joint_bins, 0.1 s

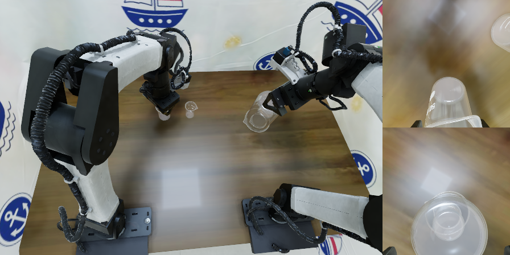R joints -13 77 62 -56 -17 -41, 294 -250 157, 38 20 -90, 50 -87 2, 93. L joints -23 112 83 -60 0 28, 334 91 60, 0 0 -100, -77 -64 0, 48. Camera -7 50 607, 43 -8 -90, -8 -100 5

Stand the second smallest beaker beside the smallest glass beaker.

128 128 128 128 128 128 254 128 128 128 128 128 128 10
